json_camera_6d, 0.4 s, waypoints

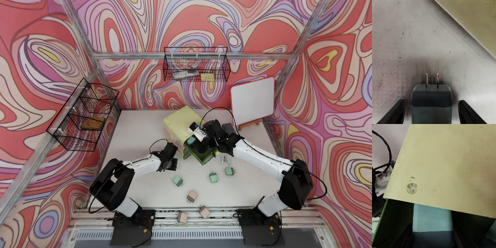R 47 99 817, -57 11 82, 63 -58 52, 41. L -102 240 923, 5 29 96, 99 12 -9, 63. Camera 883, 0 -64 -77
{"right": {"position": [0.047, 0.099, 0.817], "rotation": [-0.535, -0.804, -0.261, 0.626, -0.584, 0.516], "gripper": 0.041}, "left": {"position": [-0.102, 0.240, 0.923], "rotation": [0.136, -0.951, 0.279, 0.989, 0.116, -0.088], "gripper": 0.063}}

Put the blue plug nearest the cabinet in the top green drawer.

{"right": {"position": [0.048, 0.100, 0.818], "rotation": [-0.530, -0.806, -0.264, 0.627, -0.582, 0.518], "gripper": 0.056}, "left": {"position": [-0.102, 0.241, 0.923], "rotation": [0.139, -0.950, 0.280, 0.989, 0.119, -0.087], "gripper": 0.028}}
